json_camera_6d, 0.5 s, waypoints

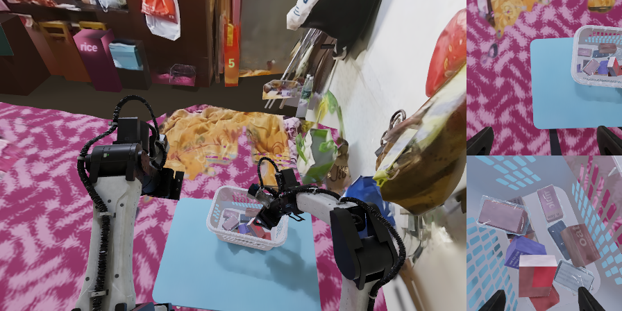R 97 219 900, -51 44 74, 51 -54 67, 65. L -187 80 641, 3 29 96, 99 11 -7, 94. Camera 934, 3 -68 -73
{"right": {"position": [0.097, 0.219, 0.900], "rotation": [-0.690, -0.722, -0.053, 0.509, -0.535, 0.674], "gripper": 0.065}, "left": {"position": [-0.187, 0.080, 0.641], "rotation": [0.123, -0.952, 0.279, 0.992, 0.109, -0.066], "gripper": 0.094}}

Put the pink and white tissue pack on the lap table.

{"right": {"position": [0.083, 0.211, 0.903], "rotation": [-0.685, -0.718, -0.125, 0.465, -0.563, 0.683], "gripper": 0.065}, "left": {"position": [-0.187, 0.080, 0.641], "rotation": [0.123, -0.952, 0.279, 0.992, 0.109, -0.066], "gripper": 0.094}}
